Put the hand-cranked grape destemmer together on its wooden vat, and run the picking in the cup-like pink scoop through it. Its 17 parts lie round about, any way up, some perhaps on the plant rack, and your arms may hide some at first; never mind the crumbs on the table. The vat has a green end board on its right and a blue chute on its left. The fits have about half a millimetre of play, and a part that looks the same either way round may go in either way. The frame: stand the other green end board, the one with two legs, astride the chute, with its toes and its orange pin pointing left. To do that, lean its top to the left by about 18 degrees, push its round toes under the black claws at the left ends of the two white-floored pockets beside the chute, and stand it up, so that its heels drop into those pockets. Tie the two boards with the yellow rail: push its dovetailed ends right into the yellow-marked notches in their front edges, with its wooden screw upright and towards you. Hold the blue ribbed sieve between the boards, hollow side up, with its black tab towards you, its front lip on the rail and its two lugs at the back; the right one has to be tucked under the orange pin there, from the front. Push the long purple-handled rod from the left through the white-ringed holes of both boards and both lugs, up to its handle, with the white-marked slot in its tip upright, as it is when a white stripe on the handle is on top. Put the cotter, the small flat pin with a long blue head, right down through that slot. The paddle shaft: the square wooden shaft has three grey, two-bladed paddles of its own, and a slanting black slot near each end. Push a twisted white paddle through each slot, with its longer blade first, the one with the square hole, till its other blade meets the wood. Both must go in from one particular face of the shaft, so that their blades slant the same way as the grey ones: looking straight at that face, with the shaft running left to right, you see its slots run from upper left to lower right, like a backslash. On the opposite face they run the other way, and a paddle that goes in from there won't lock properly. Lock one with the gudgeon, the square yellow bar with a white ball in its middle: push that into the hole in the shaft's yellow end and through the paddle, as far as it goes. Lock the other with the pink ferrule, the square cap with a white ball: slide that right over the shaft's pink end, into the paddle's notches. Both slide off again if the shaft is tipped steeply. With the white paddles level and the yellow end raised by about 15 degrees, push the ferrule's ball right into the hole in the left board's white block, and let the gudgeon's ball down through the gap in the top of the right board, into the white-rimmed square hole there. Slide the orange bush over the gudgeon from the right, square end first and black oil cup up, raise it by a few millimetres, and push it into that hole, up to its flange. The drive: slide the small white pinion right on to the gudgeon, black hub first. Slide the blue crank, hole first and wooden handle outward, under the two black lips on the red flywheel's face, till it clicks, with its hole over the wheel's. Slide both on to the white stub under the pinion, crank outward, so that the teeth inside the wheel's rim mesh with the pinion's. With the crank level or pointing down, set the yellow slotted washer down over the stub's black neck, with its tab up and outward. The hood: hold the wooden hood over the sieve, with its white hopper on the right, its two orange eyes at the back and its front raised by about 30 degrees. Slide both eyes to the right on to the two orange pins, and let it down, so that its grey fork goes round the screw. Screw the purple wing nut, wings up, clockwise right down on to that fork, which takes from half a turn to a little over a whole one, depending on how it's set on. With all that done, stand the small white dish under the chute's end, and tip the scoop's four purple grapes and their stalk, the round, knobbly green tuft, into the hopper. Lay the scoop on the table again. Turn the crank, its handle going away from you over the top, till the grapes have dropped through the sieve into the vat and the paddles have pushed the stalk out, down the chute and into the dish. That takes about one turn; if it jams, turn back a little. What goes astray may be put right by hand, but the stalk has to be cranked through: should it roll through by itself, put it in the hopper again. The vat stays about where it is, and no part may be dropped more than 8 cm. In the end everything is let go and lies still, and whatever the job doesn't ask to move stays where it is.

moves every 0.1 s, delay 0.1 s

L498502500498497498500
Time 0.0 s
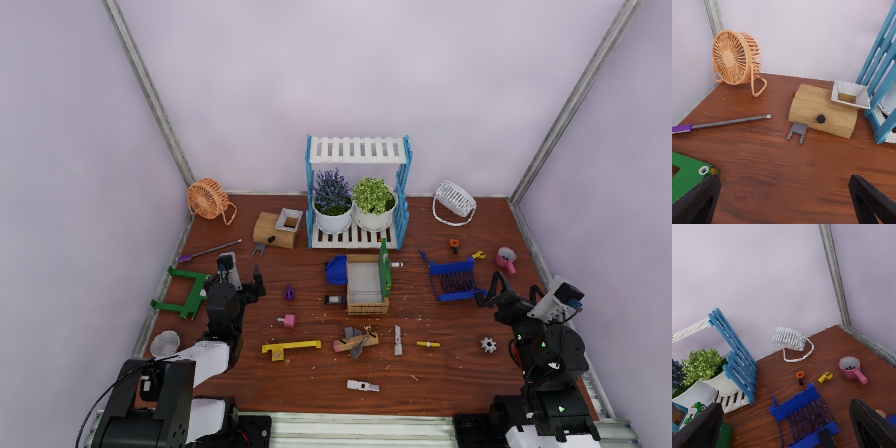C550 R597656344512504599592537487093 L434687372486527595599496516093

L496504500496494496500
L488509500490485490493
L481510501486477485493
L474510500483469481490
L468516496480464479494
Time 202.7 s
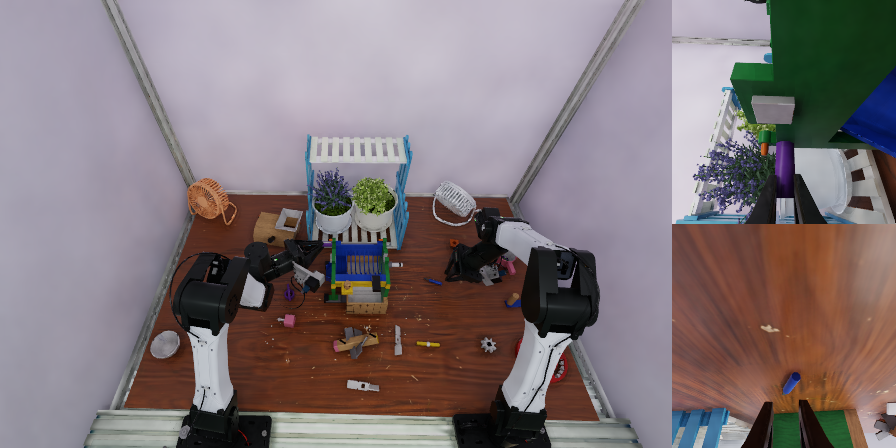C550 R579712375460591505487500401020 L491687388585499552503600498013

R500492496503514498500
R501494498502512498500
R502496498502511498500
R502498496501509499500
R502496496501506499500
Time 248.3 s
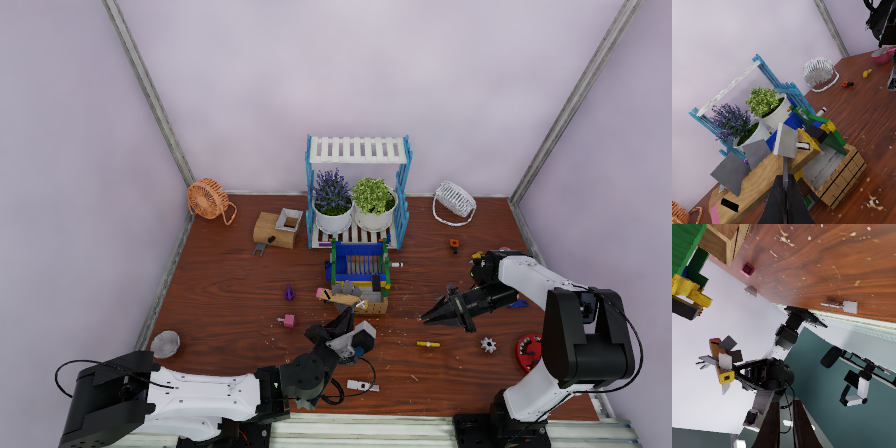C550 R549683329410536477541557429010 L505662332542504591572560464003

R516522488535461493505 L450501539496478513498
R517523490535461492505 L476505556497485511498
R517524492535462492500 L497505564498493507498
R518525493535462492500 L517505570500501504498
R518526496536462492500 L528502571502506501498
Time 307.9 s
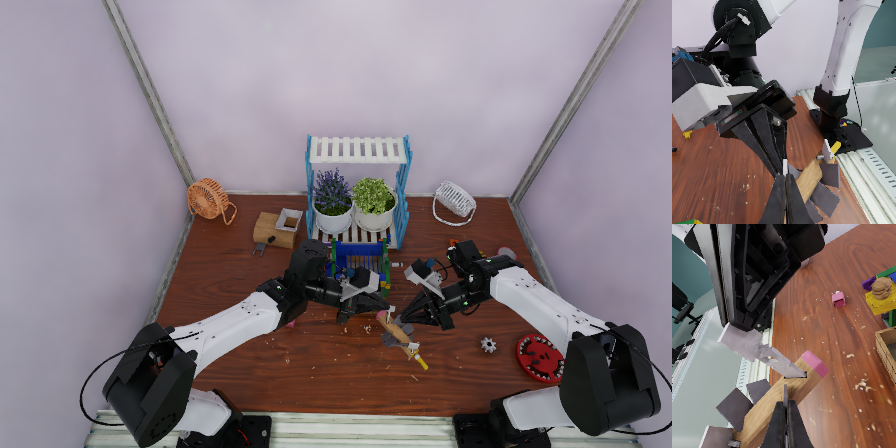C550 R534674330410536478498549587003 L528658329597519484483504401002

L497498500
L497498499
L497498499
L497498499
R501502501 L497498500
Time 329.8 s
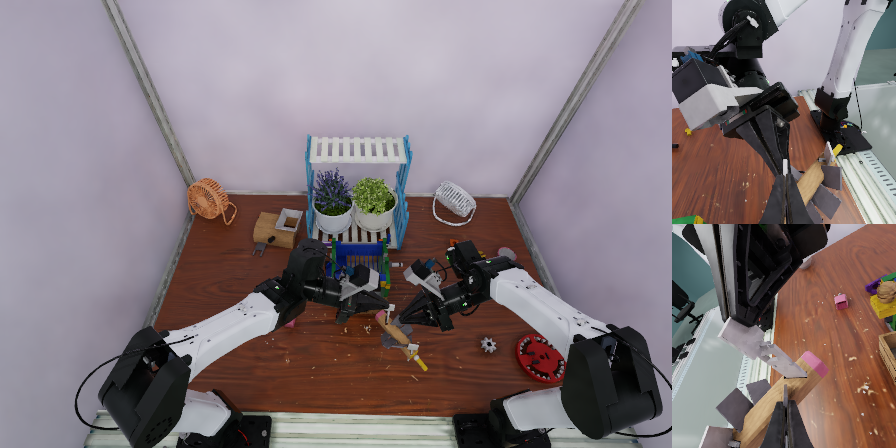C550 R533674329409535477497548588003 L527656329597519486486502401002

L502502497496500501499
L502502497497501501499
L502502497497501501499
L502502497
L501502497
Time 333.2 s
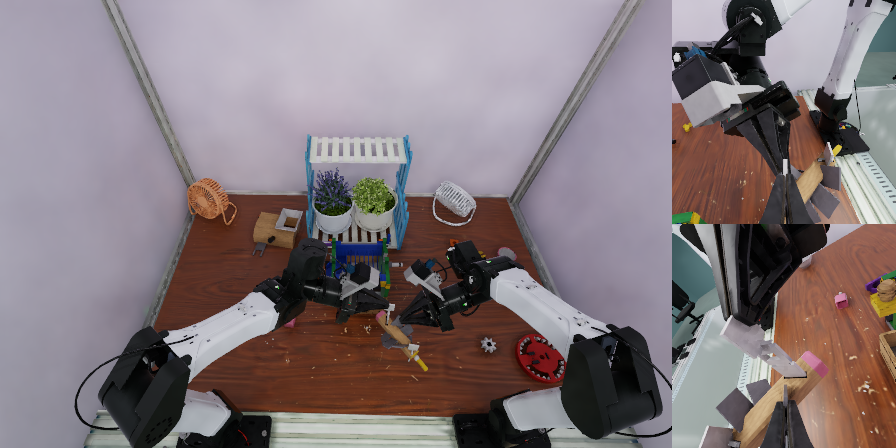C550 R533674329409536477497549587003 L527657330597521487487498401002

L503492499
L503492498
L503492498
L503493498
L502494498502502498499
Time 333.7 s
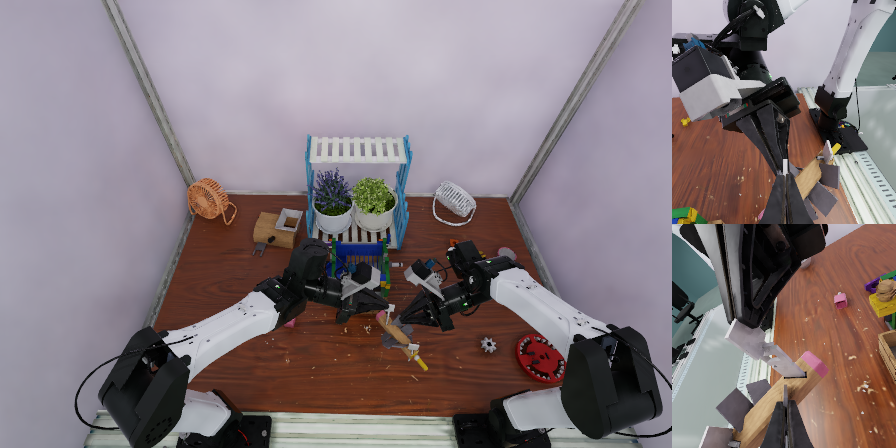C550 R533674329409536477497549587003 L527657330597522487488496401002

L502494498502502498499
L502494498502502498499
L502495498502502498499
L502497498502501497499
L502498498502501497499
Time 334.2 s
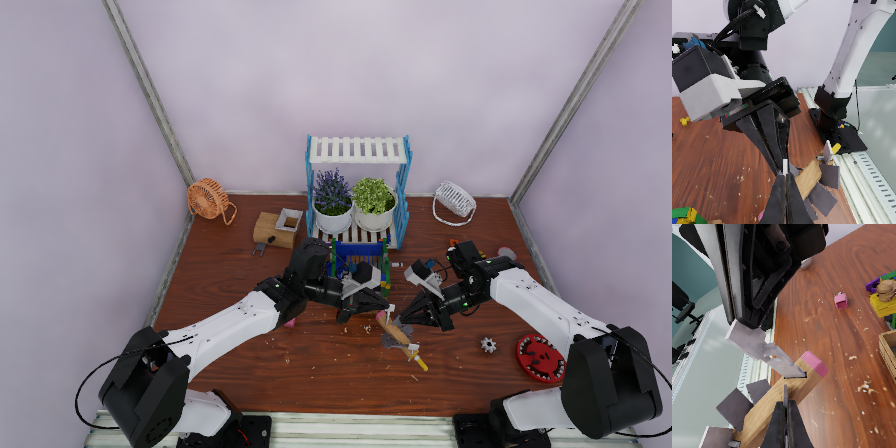C550 R533674329409535477497549587003 L527657330597522487488495401002

L501500499502501498499
L501502499502501498499
L501503499503501497499
L501503499503501497499
L501503498503501498499
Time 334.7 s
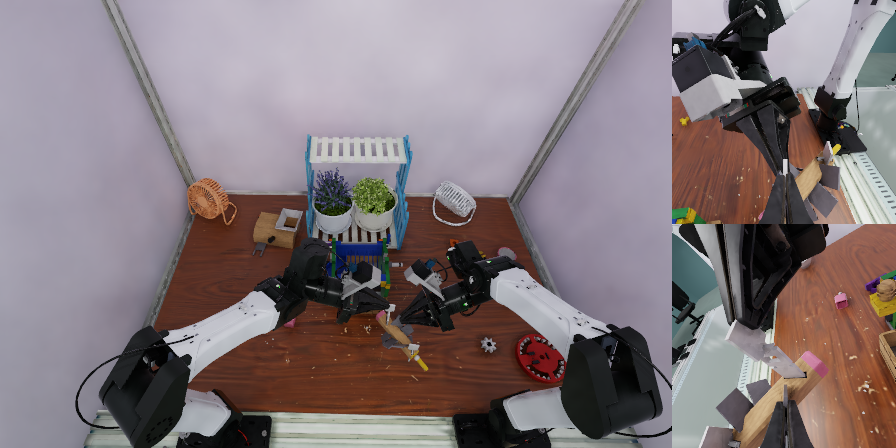C550 R533674329409536477497549587003 L528657330597522487488495401002

L501503498502502498499
L501503499502502498499
L501503498502501498499
L501503498502501498499
L500503498503501498499
L500503498503501498499
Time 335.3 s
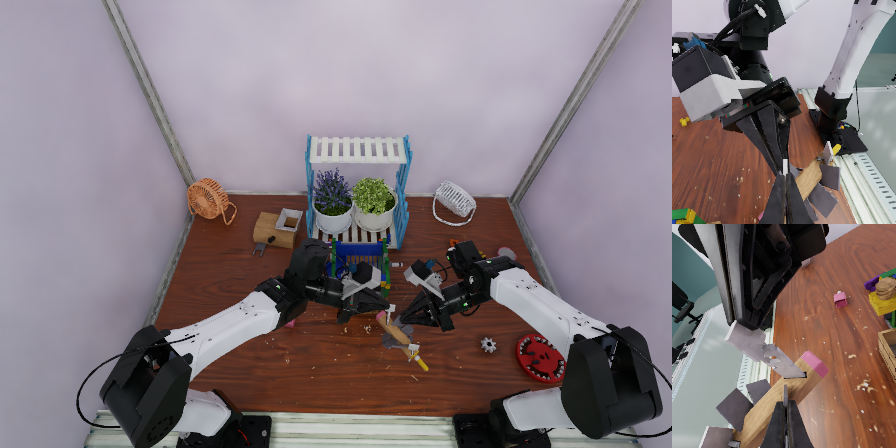C550 R533674329410536477498549587003 L528658330597522487488495401002

L501503498503501498499
L501503498502501498499
L500503498502501499499
L500500500500500500499
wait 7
L499500501
L498500502
L498501502501500500499
L498501502
L498501502502500500499
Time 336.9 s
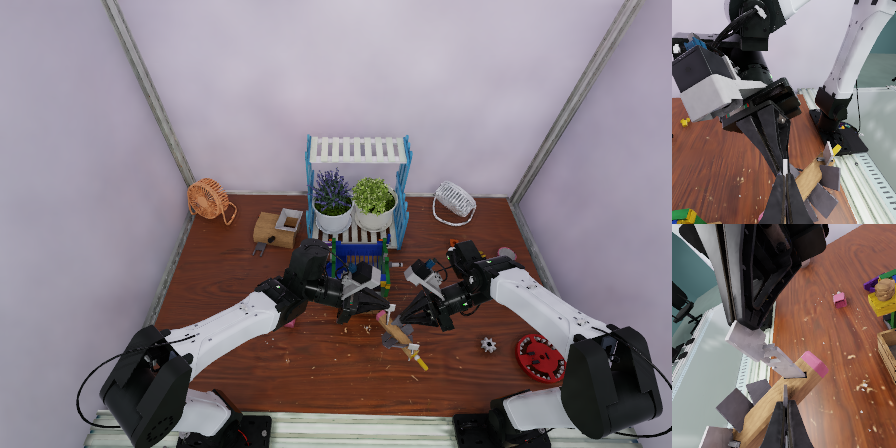C550 R533674330410536477498548587003 L528657330597521487488495401002

L498502502
L497502502502501500499
L497502501502501500499
L497502501
L498503501502501500499
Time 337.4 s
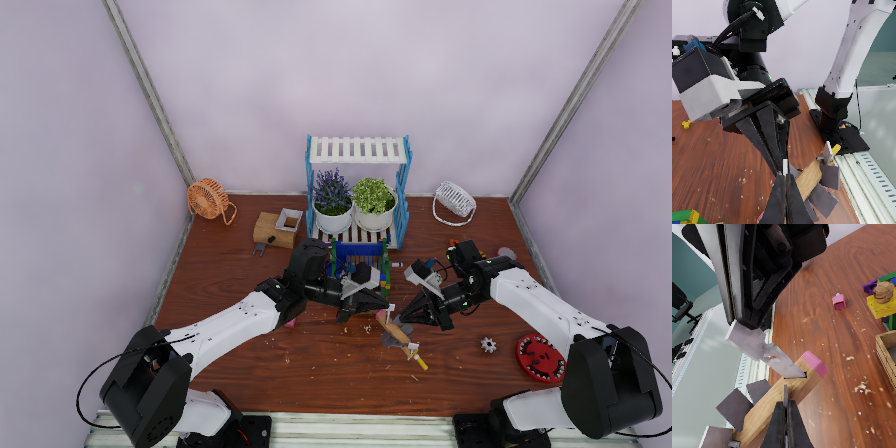C550 R533674330409536478497547588003 L527657330597521487487498401002

L498504502
L498504502
L498505502
L498506502
L499506503
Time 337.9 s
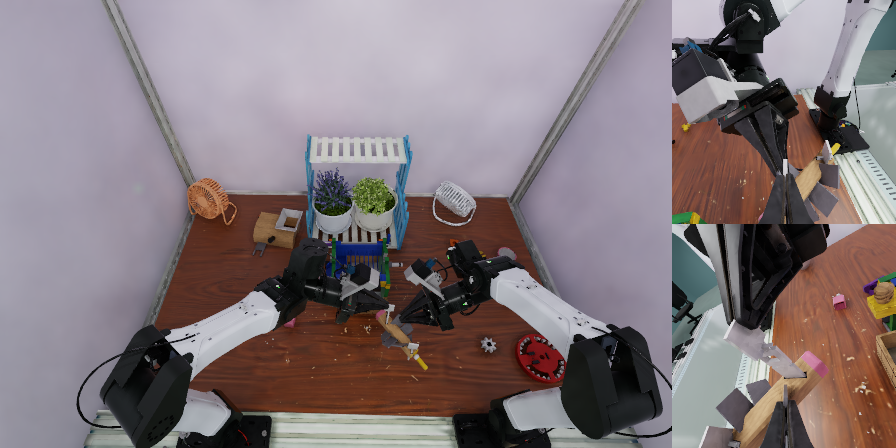C550 R533674330409536478497548588003 L527657330597521486486499401002

L499507503
L498507503
L498508503
L498509504
L498509504
L498510504
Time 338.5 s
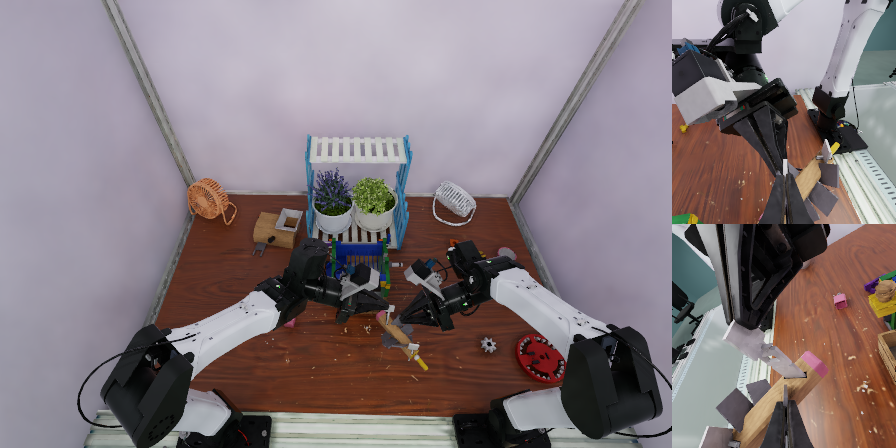C550 R533674330409536477497549587003 L527657329597520485485499401002

L499510504
L499511504
L499511504500497502499
L499512504500497502499
L499512504500497502499
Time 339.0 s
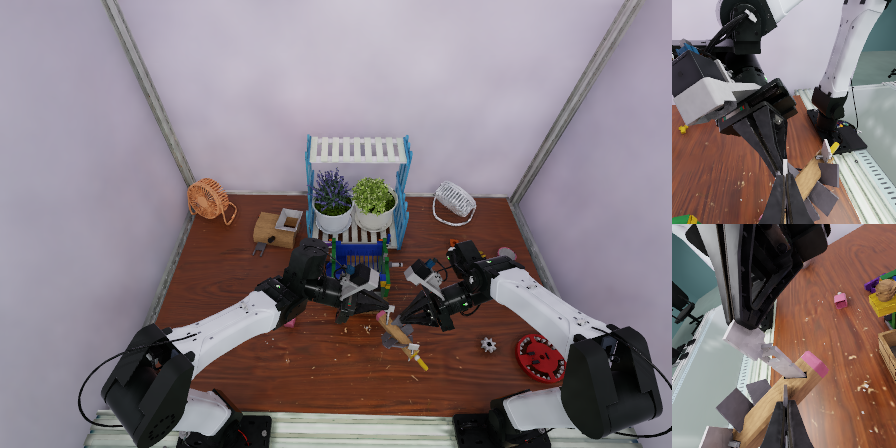C550 R533674329409536477497549587003 L527657329597520484484499401002

L499512504500497502499
L499513504500497502499
L499513504499497502499
L499512504499497502499
L499512504499497502499
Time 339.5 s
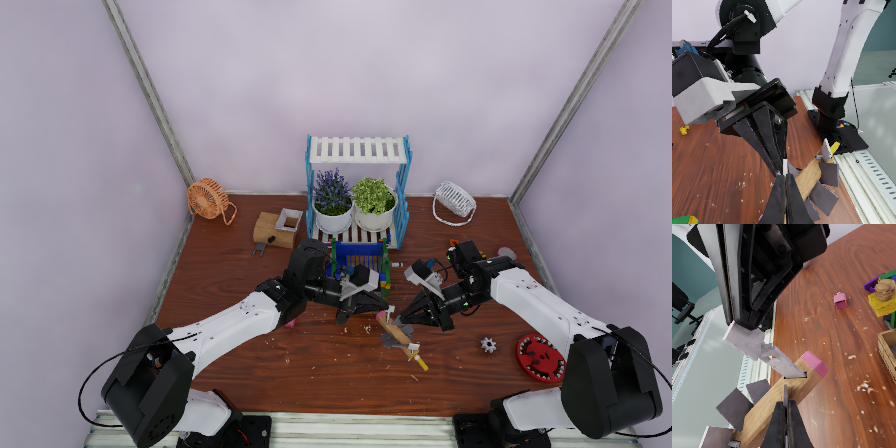C550 R533674330409536477498549587003 L527657329597519484484500401002

L499512504499497503499
L500500500500500500499
L500500500
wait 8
L500501501
L499502501
L499502501
L499502501
L499503502
L499503502
L499503502
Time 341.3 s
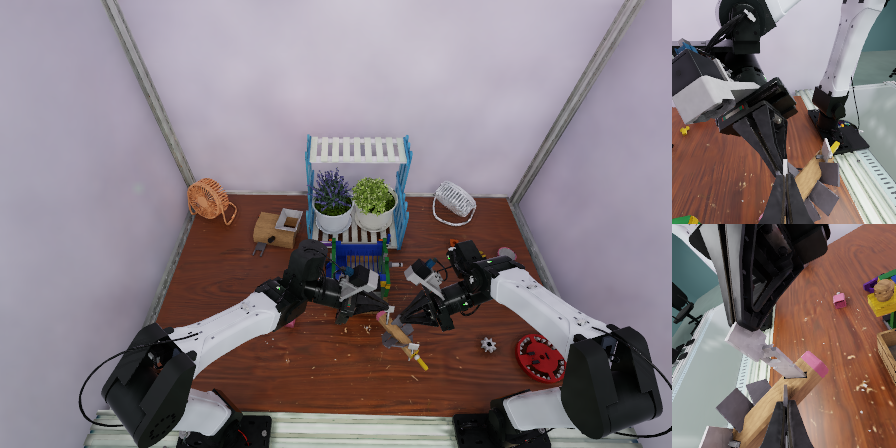C550 R533674330409536478498549587003 L527658329597519484484501401002

L499503502
L500503502
L500504502
L500504502
L500503502
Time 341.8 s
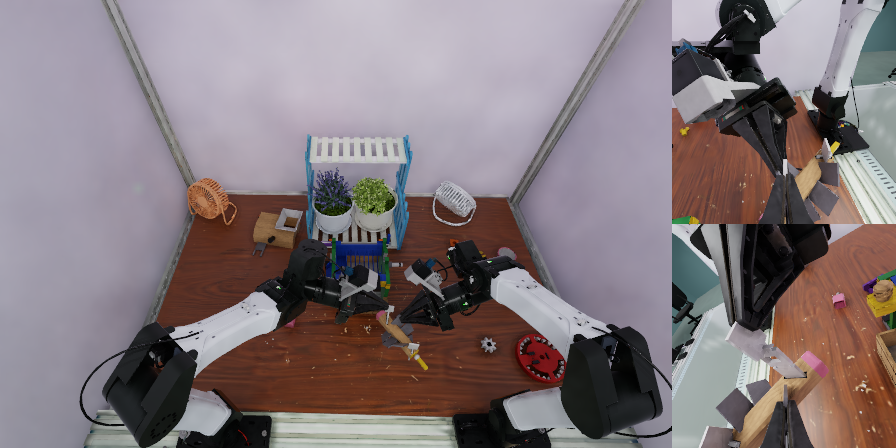C550 R533674330409536478498548588003 L527658329597518484484501401002

L500504502
L500504502
L500504502
L500504502
L500504502
L500504502
L500504502
L500504502
L500504502
L500504502
L500504502
L500504502
L500504502
L500505502
L500505502
L500504502
L500504502
L500504502
L500500500500500500499
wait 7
L501500499
L501500498
L501500498
L501500498
L501501498
L501501498500499500499
L501501498
L501501498
L501501499501498500499
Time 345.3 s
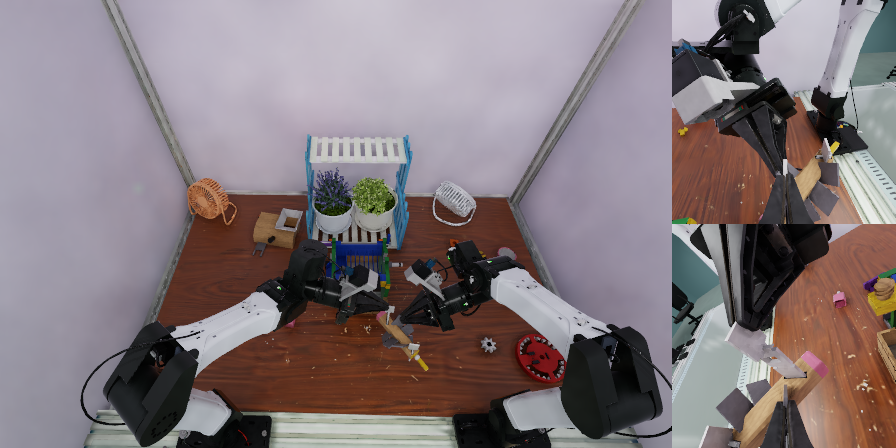C550 R533674330409536478498549587002 L527658329597518483483500401002

L501500499
hold
L501500499501497500499
L501500499501497500499
L501500499501497500499
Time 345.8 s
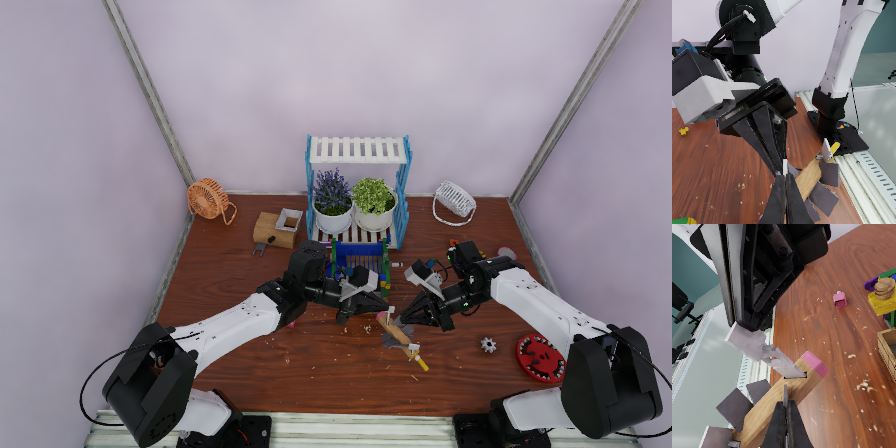C550 R533674329409536477498549587002 L527658329597518484484500401002

hold
L500497500
R500501501 L500495499
R501502502 L500493499
R501503502 L500493499
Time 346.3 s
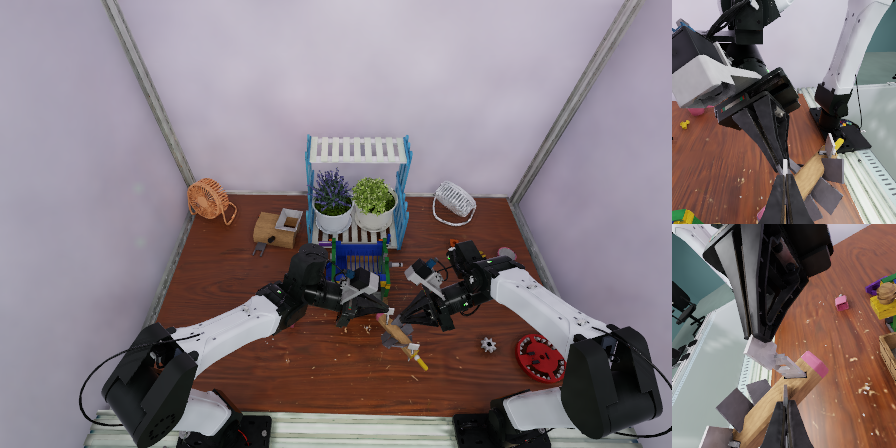C550 R533673329409534477497549587003 L527660329597520487487499401002

R501503502 L500493499502500498499
R501503502 L500495499502501498499
R501504502 L501496499502501498499
R501504502 L501498500
R501504501
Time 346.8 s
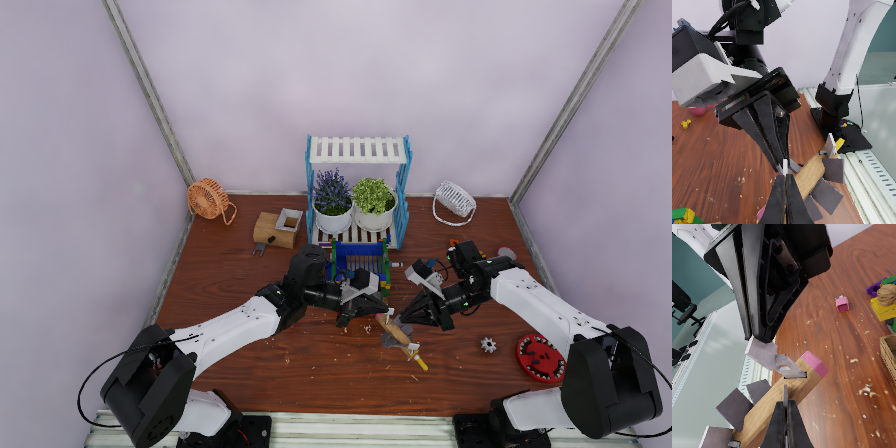C550 R533673329409534477496549587003 L527660329597520487487499401002

R501504501 L501498500
R501504501
R501503501 L501499500
R501503501
R501503501 L500500500500500500499
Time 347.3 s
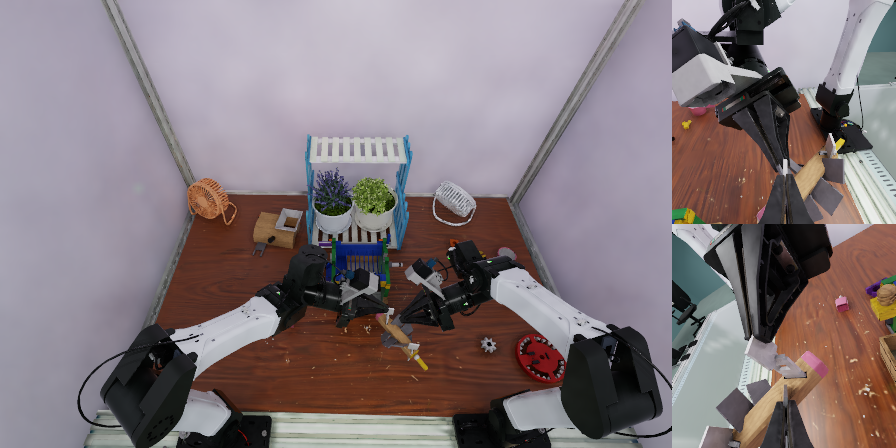C550 R533673329409534477496549587003 L527660329597520488487499401002

R501503501
R501503501
R501503501
R501503500
R501503500
R501503500
R501503500
R501502500
R501502500
R501502500
R501502500
R501502501
R501502501
R501502501
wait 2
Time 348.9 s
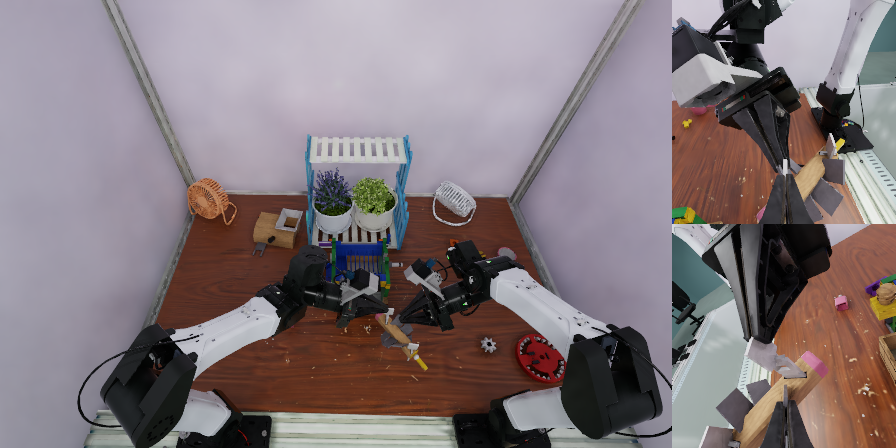C550 R533673329409535477497548587003 L527661329597520488488499401002

L499499502
L499500504
L499502504
L499504504
L499506504
L499508504
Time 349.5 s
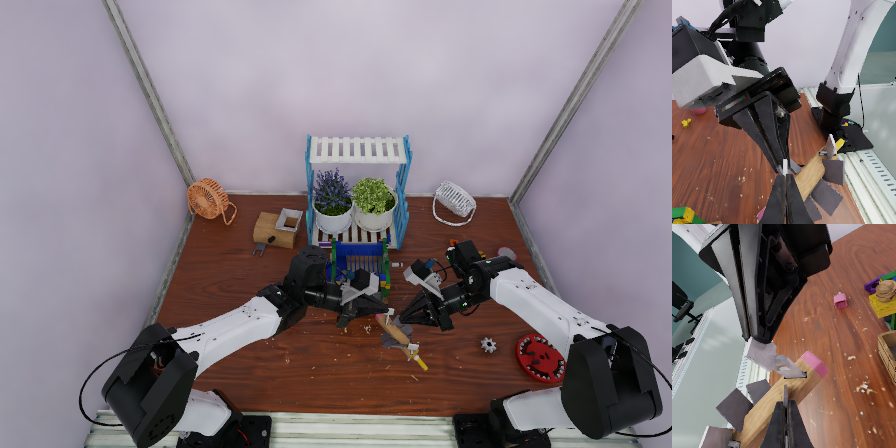C550 R533674330410536477497548588003 L527661329597520488488499401002

R500498499 L498510503
R500497499 L498511503
R499497499 L497513503
R499496499 L498515504
R499496499 L498517504
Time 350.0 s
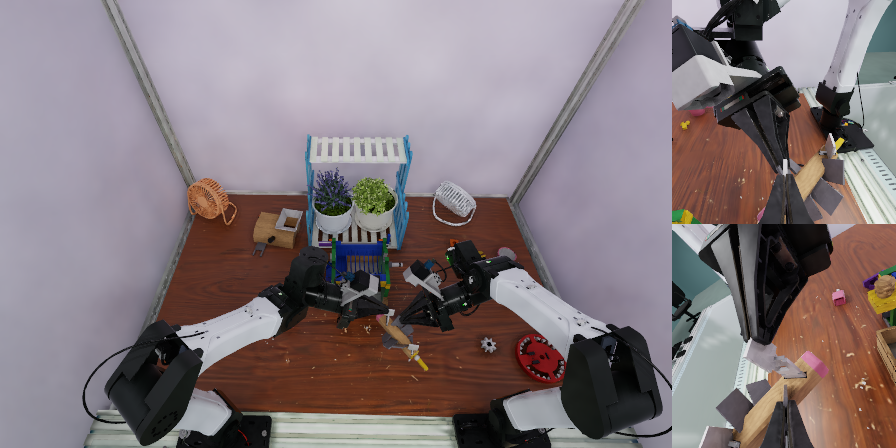C550 R533675330410538477498548588003 L528662329597519487486500401002

R499496499 L498519504
R498495499 L497520504499498502499
R498495499 L497520504499497502499
R498495499 L497519505499497502499
R498496499 L497518505498497502499
